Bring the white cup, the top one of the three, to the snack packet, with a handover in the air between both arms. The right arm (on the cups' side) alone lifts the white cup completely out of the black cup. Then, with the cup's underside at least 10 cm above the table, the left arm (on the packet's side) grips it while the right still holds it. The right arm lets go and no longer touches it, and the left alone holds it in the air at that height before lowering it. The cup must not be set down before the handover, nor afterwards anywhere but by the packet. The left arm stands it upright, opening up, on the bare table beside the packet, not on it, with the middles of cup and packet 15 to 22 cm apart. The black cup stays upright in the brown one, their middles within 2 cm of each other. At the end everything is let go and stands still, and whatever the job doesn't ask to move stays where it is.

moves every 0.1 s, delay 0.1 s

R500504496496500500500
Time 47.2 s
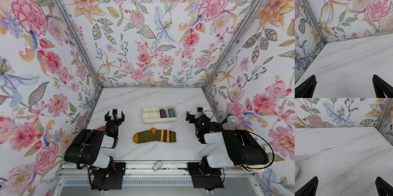C551 R595675357507530595600499493093 L437667352482512598596525514092

R501509492491500501500
R502505487487501502500
R503497484486501502500
R506483481485503503492
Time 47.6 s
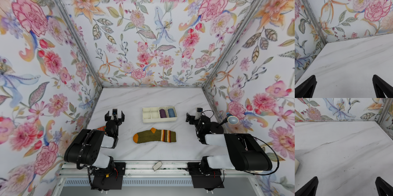C551 R595676353506539592600498494093 L437667352482512598596525514092

R509473480484504504492
R512462476484506506490
R514459471483506506495
R517456463481508508491
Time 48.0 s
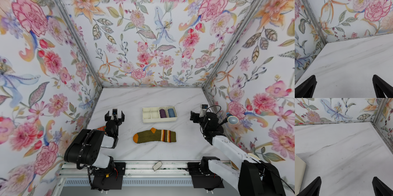C551 R598659349509544589599501489080 L437667352482512598596525514092

R519452458480509508493
R524449453481512509489
R526448449482514510493
R530454443483518511490
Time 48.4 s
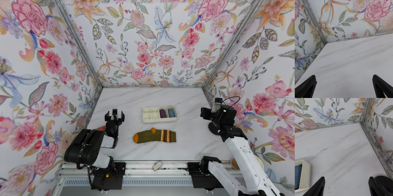C551 R607637339517554583597505477068 L437667352482512598596525514092

R532459439484520511493
R534470434486524512489
R536479431488527513493
R534493429490529513490
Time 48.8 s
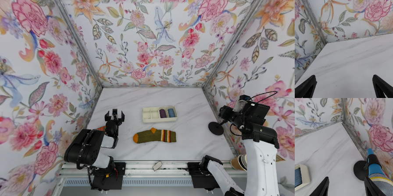C551 R622621322533562571587510451055 L437667352482512598596525514092

R531501430492531513493
R524511432495531512490
R521516435497531511494
R517522438499531511491
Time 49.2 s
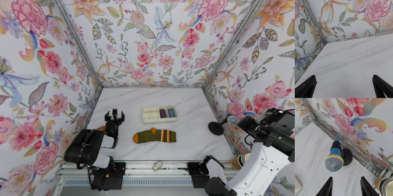C551 R635621299551569551560514421043 L437667352482512598596525514092

R515531441499531512494
R511539443499530512500
R509541444500530511500
R505541445501530510500
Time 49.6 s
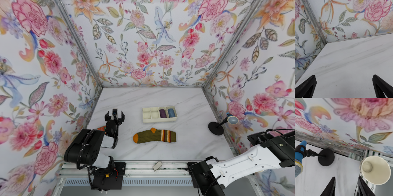C551 R641633278558577528521519404037 L437667352482512598596525514092

R504541446502530510500
R502536453503526508500
R502531460503522506500
R501521473503515503500
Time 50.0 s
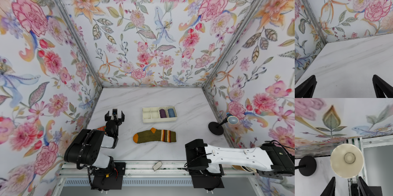C551 R641645262555583510487521403037 L437667352482512598596525514092

R500515482502510502500
R501508492501504501500
R501504497
R501501500
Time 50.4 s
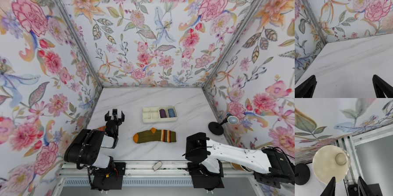C551 R641650255553585505474521406037 L437667352482512598596525514092

hold
hold
hold
R506505500503499499500
R512509499504499498500
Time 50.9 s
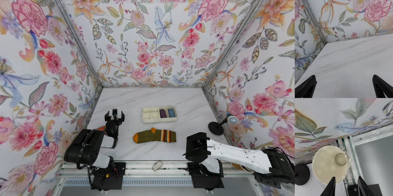C551 R642651255553585505475522406037 L437667352482512598596525514092

R516517499504500498500
R518521500503500498500
R516520501501500499495
R514516502501500499495
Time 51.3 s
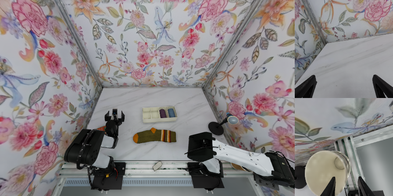C551 R645658255552585508474525407035 L437667352482512598596525514092

R510510503500500499495
R506507502500501499495
R503504501500501500495
R501503500500502500495
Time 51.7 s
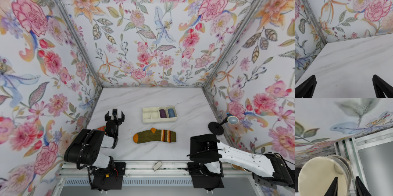C551 R648661256552585510476526406028 L437667352482512598596525514092

R500502500500502501495
R500502500500502501495
R499501500500501501495
R499501500499501500495
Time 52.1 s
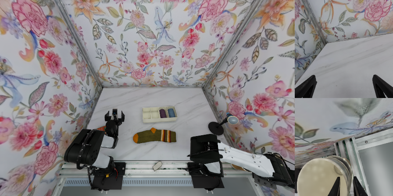C551 R648662256552585510476526407021 L437667352482512598596525514092

R499501500499501500495
R499501500499501500495
R499500499500501500495
R500500499500501500495
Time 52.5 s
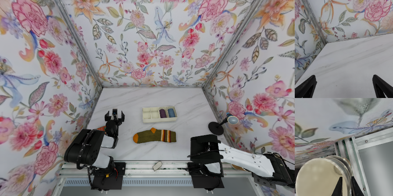C551 R648662256551585510475526407014 L437667352482512598596525514092

R500500499500501500495
R500500500500500500495
R500500500500500500495
R500500500500500500495
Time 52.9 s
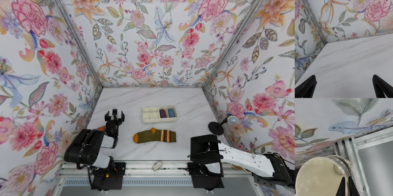C551 R648662256551585509474526407007 L437667352482512598596525514092

R500500500500500500495
R500500500500500500495
R500500500500500500508
hold
hold
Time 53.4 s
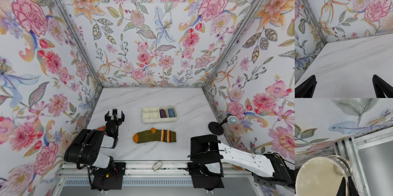C551 R648662256551585509474526407006 L437667352482512598596525514092

hold
R498498500
R496496501500500501500
R495493501
R494490502501500503500
R492483502501500504500
R492475502501500504500
R493463502
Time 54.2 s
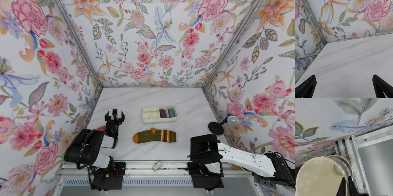C551 R647658256551586509474526407006 L437667352482512598596525514092

R493457502501500504500
R495453502501500503500
R495452502501500503500
R497456501501500502500
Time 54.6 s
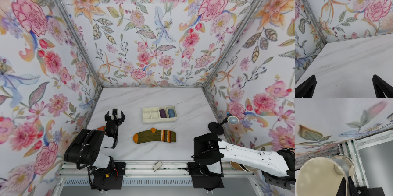C551 R648643256552585509474525407006 L437667352482512598596525514092

R500458500500500500500
R498474501
R495487502
R493498502
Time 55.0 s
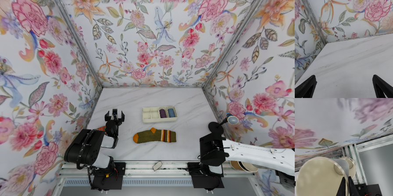C551 R649634255552585509474525407006 L437667352482512598596525514092

R495498502
R496497502
R497497501
R498496501
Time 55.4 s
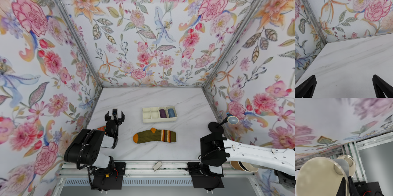C551 R648634255551586509474525407006 L437667352482512598596525514092

R499496501
R500498501
hold
hold
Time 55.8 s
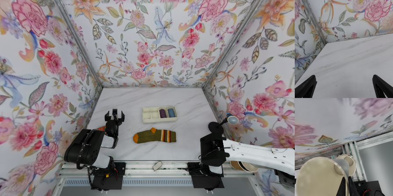C551 R648633256551586509474525407006 L437667352482512598596525514092

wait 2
R495501507500498501500
R490501514500495502500
R480501528500489502500
R471500537500485502500
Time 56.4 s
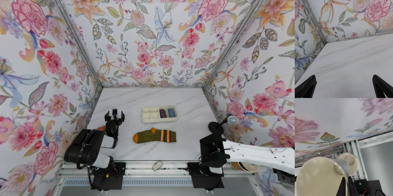C551 R646634260549586512479525405006 L437667352482512598596525514092

R462500547500478501500
R457502551500474501500
R458505549499472502500 L501507499495500499500
R461506545499472502500 L502513498490500499500
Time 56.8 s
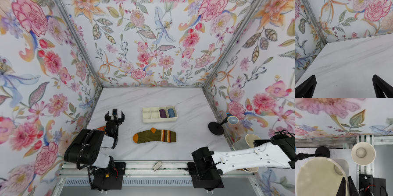C551 R633630278547584529513526404006 L437667352482513598596525514092

R468508541499474502500 L505512497486501497500
R472507539499476501500 L509505497485502496500
R473506541499477500500 L514496498484503494491
R474504543500477499500 L518493496482504492491
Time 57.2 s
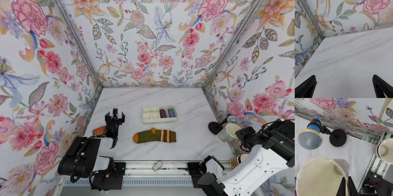C551 R621631293532585543546525415006 L438666351484524596597523510089

R473503549501478498500 L522489494479505491488
R472503555502478498500 L525487492477505490492
R464502560502478498500 L531483489474507490487
R458501563503479498500 L535481486472508489491
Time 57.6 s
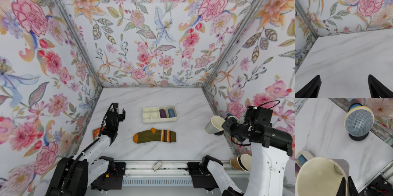C551 R607632309515585550572525435006 L446655352492536593599515502073

R451499561504481498500 L541478482471510489486
R447495560505483498500 L545475479470511489490
R442492555507485498500 L548476476469513490486
R439492551507487499500 L549479476468513491490
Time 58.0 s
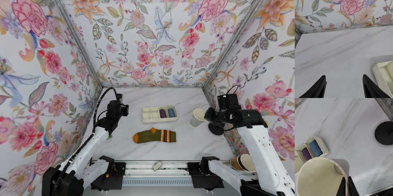C551 R587635326502588548588522457006 L461639352509554584599503488056

R435491543506488499500 L549485473468514493486
R434491539506490499500 L550487471468514495490
R431492534505491499500 L549489469469514496490
R430495528504492499500 L549489469470514497494
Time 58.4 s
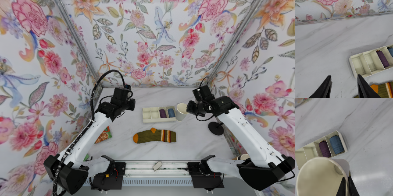C551 R563635337493587548594521475006 L479629349525571566596491473040

R428495522504493499500 L547492471472513499500
R427495518504493499500 L545494473474512500500
R436495513504494500500 L538497477478510500500
R446495509503496499500 L531499481482508501500
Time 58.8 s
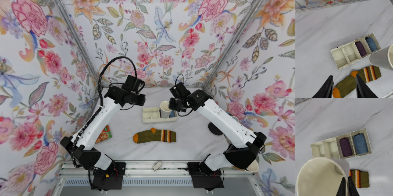C551 R536634342487587548597521488006 L496623346535581546591482462037

R464496506503498499500 L520500487487505501500
R475496505503499499500 L515498492492504500500
R491499503 L506501492494502500500
R499499504502501498500 L502501492495501501500
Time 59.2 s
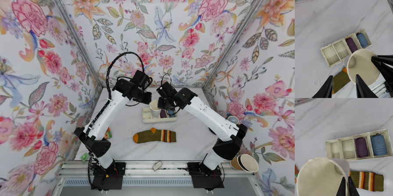C551 R524633343483586548597523493006 L502622345538584539589479460037

R504499504502502498500 L500502492496501501500
R504500504501502498500 L501501494497500501500
R504500504501502498500 L500503494497500501500
R504500504501502498500 L500503494
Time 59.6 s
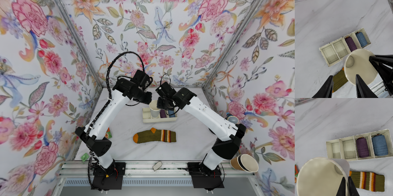C551 R524633343484586549597522493006 L502622344537585538589478460037

R503500503 L500502496
R502500502 L500501498
hold
hold
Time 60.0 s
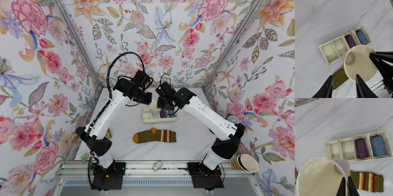C551 R524633344486586550597521492006 L502622343537586536589478461037

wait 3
L504504503500500499500
L507508505499500499500
L510516508
L512522511499500499500
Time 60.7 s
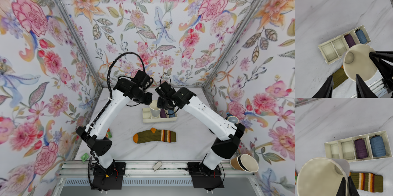C551 R525633344486586550597521491006 L503623344537586535589478461037

L513526513499500499495
L514526514500500499495
L512523513501500499495
L510520510501500499495
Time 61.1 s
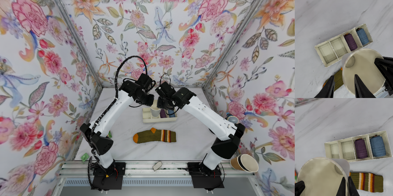C551 R525633344486586550597521491006 L506632346536587532589477461032

L507515507501500499495
L505512506501500500495
L503508504500500500495
L502505503500500500495
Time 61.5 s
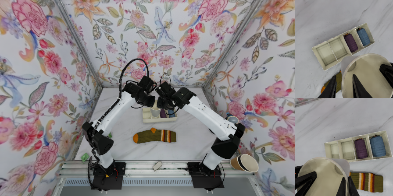C551 R525633344486586550597521491006 L507635347537587532589477461025

L501504502500500500495
L500503502501500500495
L500502502501500500495
L500503502501500500495
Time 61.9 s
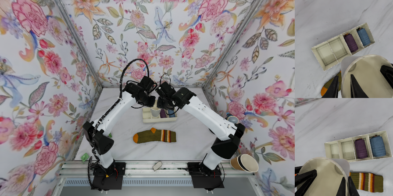C551 R525633344486586550597521491006 L507635347536587532589477461018

L500502502501500500495
L500502502500500500495
L500501501500500500495
L500501501500500500495
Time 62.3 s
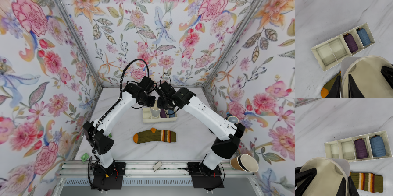C551 R525633344486586550597521491006 L508635347537587532589477461010

L499501501500500500495
L499501500500500500495
L499501499500501500495
L500501498500501501495
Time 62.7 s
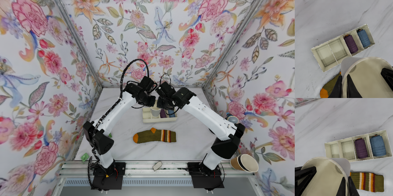C551 R525633344486586549597521490006 L508636348537587533590476462007

L499500498500501501495
L499500498500501501508
hold
hold
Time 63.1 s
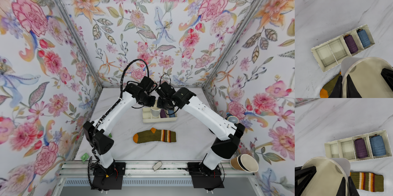C551 R525633344486586549597521490006 L508636348537587533589476462007

hold
hold
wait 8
R500500500501500500518
R500500500501500500518
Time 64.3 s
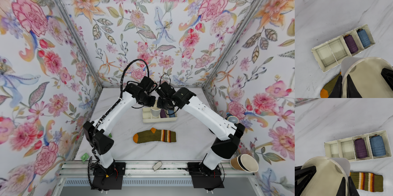C551 R524633344486586549598520492013 L508636347536587532589478461008

R500500500500501501511
R502501499 L502497503501498498500
R502502499 L503496504501498497500
R502502498 L503496504501498497500
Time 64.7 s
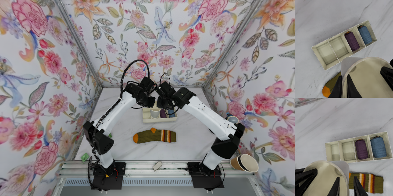C551 R524633344486585550598521493023 L507637346535588531589478460008

R505498493498502499500 L503496504501498497500
R509494488497502498500 L503496504501498497500
R509483485499501498511 L503497503
R508470483501501500511 L502497502
R516464481506500503519 L502498501
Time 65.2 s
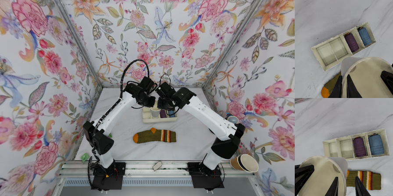C551 R525631341486586548598520492034 L508636347536588532589477461008

R527467479509500504513
R542476475509501503519 L494499499501499500500
R545482476510501503513 L487499498
R539489482509500502515 L470500495501495500500
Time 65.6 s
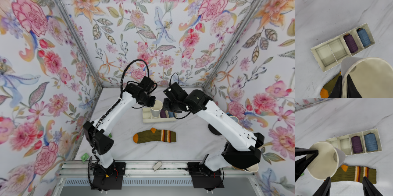C551 R535623332482582554597526494059 L507637347536587532589477461008

R534494488508501501508 L456499494502492500500
R524496494506501500508 L439498490502488500500
R517498497504501499500 L432498488502487500500
R509498501503501499500 L429501486502485501500
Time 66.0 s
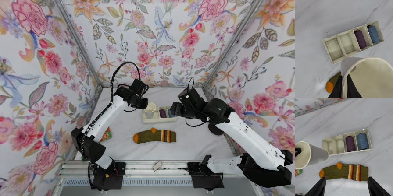C551 R544621327480578559596528495070 L490637343533587536593476473008

R505499504 L429504485501484502500
R503500505 L431507483501484502500
R503499505 L430508483500482502500
R503499504 L438509485500483502500
